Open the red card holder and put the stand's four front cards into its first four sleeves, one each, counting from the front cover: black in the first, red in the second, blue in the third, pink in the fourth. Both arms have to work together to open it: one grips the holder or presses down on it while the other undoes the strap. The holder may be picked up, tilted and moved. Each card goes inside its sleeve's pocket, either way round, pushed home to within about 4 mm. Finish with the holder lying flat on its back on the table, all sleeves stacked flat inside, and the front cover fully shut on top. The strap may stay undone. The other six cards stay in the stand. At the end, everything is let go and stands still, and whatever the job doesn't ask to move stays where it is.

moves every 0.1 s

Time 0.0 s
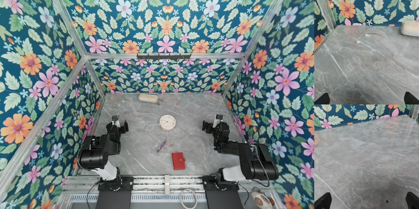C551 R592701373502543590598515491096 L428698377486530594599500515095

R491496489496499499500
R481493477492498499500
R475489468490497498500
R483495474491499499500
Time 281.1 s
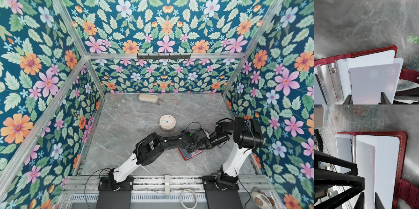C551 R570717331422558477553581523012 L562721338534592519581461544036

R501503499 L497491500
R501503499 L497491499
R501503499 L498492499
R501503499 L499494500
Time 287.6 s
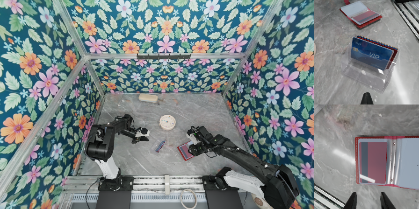C551 R549702321467594512588525541032 L486701339584551484484496401000

L502494500499499497500
L501498500
hold
hold
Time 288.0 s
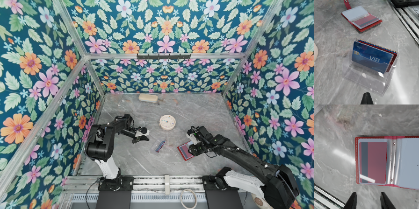C551 R549702321467594512588525541032 L486699339586549484484495401000

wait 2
R494497503503492501500 L511505498
R487494504505484502500 L522510497500499501500
R481491504507477503500 L531514495
R478491503508473503500 L536514495501497500500
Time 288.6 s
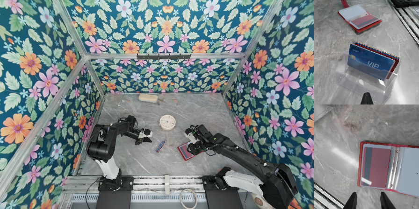C551 R547700322465593513582524551032 L492703336585549482484492402000

R477491501508470503500 L528508502503496500500
R476491500508469503500 L520503507504496500500
R476491500508469504500 L515500510505497500500
R476492499508469504500 L513501506505498500500
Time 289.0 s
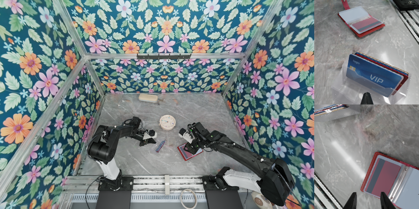C551 R541697323460591510565520573032 L499705336586548483486491401000

R476492499508469504500 L509502503504498501500
R476493499508468504500 L505502502504499501500
R475494499508468504500 L502501503504499501500
R475495498508468504500 L501500502504499501500
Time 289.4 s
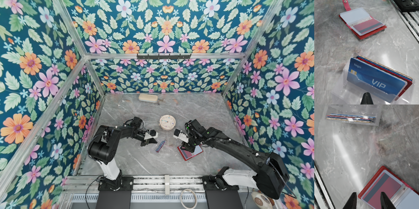C551 R536695324456590505541515590032 L500705337586548484487491401000

R476496497508468504500 L501501501504500502500
R476497497507469504500 L501501501504500502500
R478498497507470504500 L501505501504500502500
R479499497507470504500 L500509501503500502500
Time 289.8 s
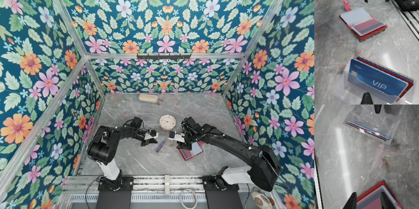C551 R530695325454589500515508599032 L500705336586548485487493401000

R480500495506470504500 L500513501
R480500495506470504500 L500515502
R480502494505470504500 L500516501
R481503493505470504500 L499516500
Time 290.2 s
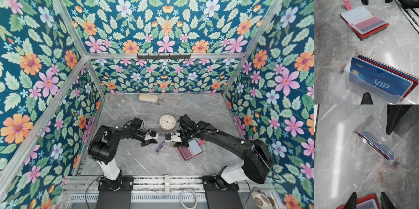C551 R525694327452587495489500599032 L501707337587548486487496401000

R482504492505470503505 L499515500
R483505491504470503505 L499514500
R483505490504470502500 L499513499
R484506490503471502500 L499512498
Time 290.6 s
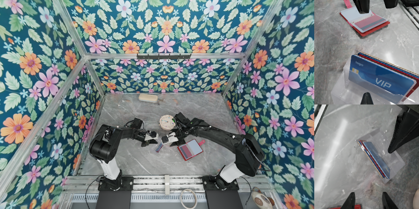C551 R520695328451587489463491593036 L501708337587548487487496401000

R485506489503471502500 L499511499
R485506489503471501500 L499510499
R492506488501478501500 L499510499
R493506487500479500500 L499510498
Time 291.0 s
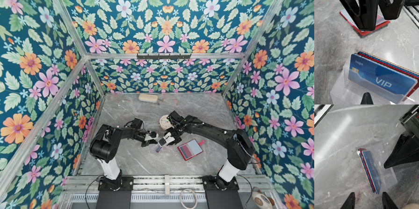C551 R515696330453587485443483581036 L501709337586549486487496401000

R495507486499481500500 L499508499
R493507488499481500500 L499505499
R497507487498486499500 L499505499
R498507487497487499500 L498505499
